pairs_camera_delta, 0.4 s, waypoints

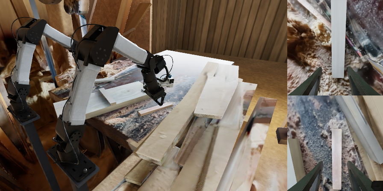R 71 28 849, 29 74 60, 47 44 -77, 61. L -368 -121 1152, 28 75 61, 21 57 -79, 62. Camera 485, 0 -88 -48

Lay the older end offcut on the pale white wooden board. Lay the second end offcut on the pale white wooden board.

R: position x=-7 y=+32 z=+9 rotation rx=-2.5 ry=-1.3 rz=+2.3 grip=-1 | L: position x=-2 y=+17 z=+2 rotation rx=-1.2 ry=-0.4 rz=+0.2
